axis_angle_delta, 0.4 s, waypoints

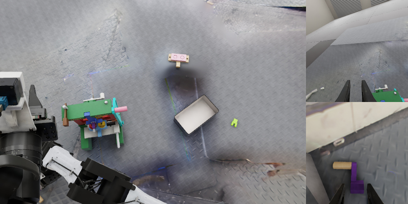R 284 340 40, -37 63 -68, 85 53 2, 36. L 380 115 524, 98 -2 -20, -9 -94 -32, 20. Camera 165 -64 875, 34 -10 -93, -29 -96 0

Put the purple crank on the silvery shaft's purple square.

right position: 0.1 0.2 -2.0; rotation: -0.64 -0.60 -0.48 2.6; gripper: 3.6
left position: 0.0 0.0 0.0; rotation: 0.19 0.98 0.01 0.1; gripper: 2.1
